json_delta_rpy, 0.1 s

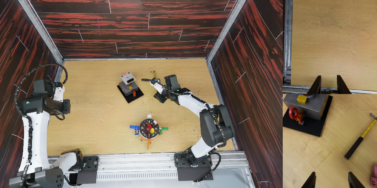R 381 -137 95, 48 40 -78, 72 -69 9, 49. L 228 342 230, 38 3 -93, 8 -100 0, 27. Camera -108 -8 936, 50 -3 -86, -3 -100 1

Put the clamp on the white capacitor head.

{"right": {"position": {"x": 3.9, "y": -13.2, "z": -4.2}, "rotation": {"roll": 1.0, "pitch": -0.2, "yaw": -1.0}}, "left": {"position": {"x": -1.5, "y": -0.5, "z": 0.3}, "rotation": {"roll": -0.1, "pitch": 0.1, "yaw": 0.1}}}
